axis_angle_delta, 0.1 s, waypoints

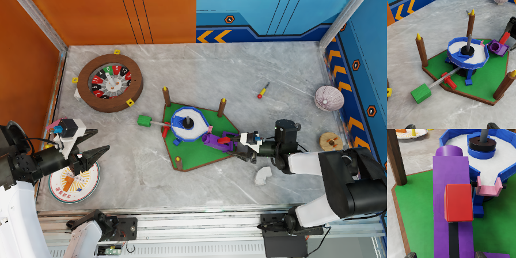R 261 -120 66, 18 95 -27, 98 -18 5, 44. L 225 259 271, 54 -71 -45, -79 -61 2, 54. Camera 33 21 837, 36 -1 -93, -3 -100 0

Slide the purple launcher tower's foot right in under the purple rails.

right position: 2.6 -1.0 -2.0; rotation: -0.55 0.60 -0.58 6.2; gripper: 4.4
left position: -0.1 -0.1 -0.1; rotation: -0.67 -0.74 -0.01 0.4
